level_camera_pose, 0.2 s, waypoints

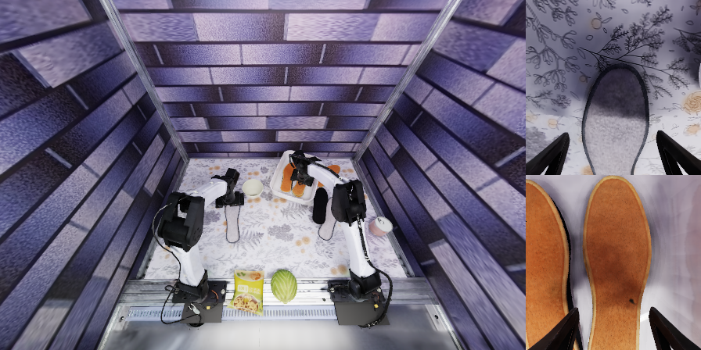R 226 756 576, 16 92 35, 91 0 -41, 74. L -167 764 426, -4 99 17, 99 2 12, 94. Camera 798, 0 77 64, 100 0 0
R557689394516592535591500459074 L458691357496599517599502512094

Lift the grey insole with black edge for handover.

R555671390516592535591500459076 L459694357498599517600500510094
